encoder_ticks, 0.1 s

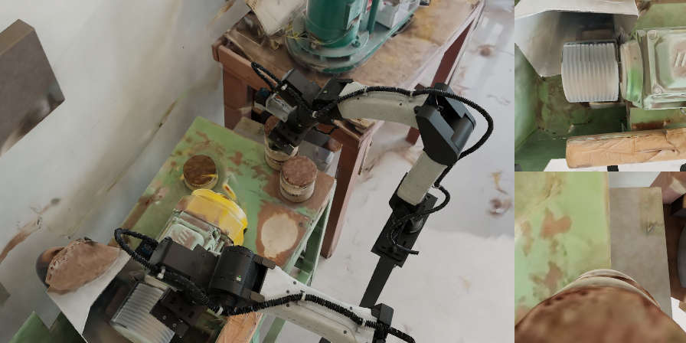R joints -1 84 58 -36 0 -2, 353 -230 117, 47 -1 -89, 2 -100 2, 84. L joints 14 76 98 -84 6 12, 273 273 316, 49 0 -87, 1 -100 0, 94. Camera -35 513 1334, 27 -44 -86, -85 -52 0
2041,3005,2707,1639,2054,2026,84,2205,2913,3165,1097,2122,2179,94

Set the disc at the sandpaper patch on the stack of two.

2029,3005,2688,1669,2030,2014,79,2205,2913,3165,1097,2122,2179,94
